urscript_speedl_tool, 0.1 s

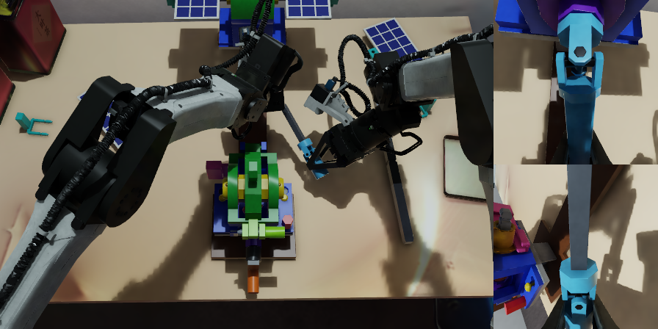R 118 792 363, -71 67 -20, 52 70 49, 24. L 12 780 507, 8 79 61, 99 -13 4, 18. Camera 856, -1 91 41, 100 1 0

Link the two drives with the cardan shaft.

speedl(in_tool([0.000, 0.000, 0.000, 0.00, 0.00, 0.00]), a=5) # right
rq_move(255) # right
speedl(in_tool([0.000, 0.032, -0.015, -0.46, -0.19, -0.48]), a=5) # left
rq_move(255) # left
